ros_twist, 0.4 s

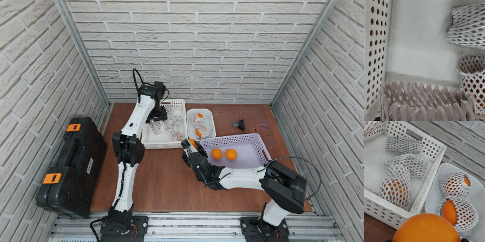R 318 14 147, 93 23 -30, 34 -85 40, 54. L 459 196 166, 17 5 -98, 23 -97 -1, 68. Camera -130 58 897, 63 0 -78, 1 -100 0

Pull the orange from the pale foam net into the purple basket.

right_twist: {linear: {x: -0.029, y: -0.138, z: -0.022}, angular: {x: 0.02, y: 0.44, z: -0.15}}
right_gripper: {position: 0.047}
left_twist: {linear: {x: 0.019, y: 0.040, z: -0.013}, angular: {x: 0.32, y: -0.06, z: -0.31}}
left_gripper: {position: 0.057}
